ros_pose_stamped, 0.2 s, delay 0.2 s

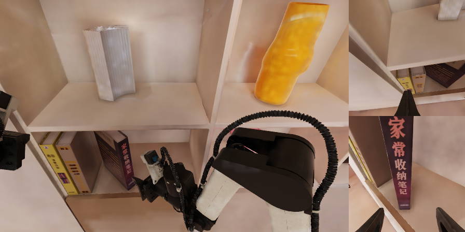R 295 47 154, 70 66 -27, 69 -73 0, 71. L 249 306 363, 89 -1 -46, -8 -99 -14, 0. Camera -75 -16 663, 80 -7 -60, -6 -100 3
right_pose: {position: {x: 0.2948, y: 0.0473, z: 0.1543}, orientation: {x: -0.740, y: -0.294, z: -0.562, w: 0.225}}
right_gripper: {position: 0.0715}
left_pose: {position: {x: 0.2489, y: 0.3056, z: 0.3625}, orientation: {x: -0.851, y: 0.073, z: -0.519, w: 0.040}}
left_gripper: {position: 0.0000}

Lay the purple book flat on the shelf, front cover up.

right_pose: {position: {x: 0.3018, y: 0.0759, z: 0.1604}, orientation: {x: -0.685, y: -0.297, z: -0.613, w: 0.258}}
right_gripper: {position: 0.0705}
left_pose: {position: {x: 0.2498, y: 0.3055, z: 0.3703}, orientation: {x: -0.844, y: 0.074, z: -0.529, w: 0.044}}
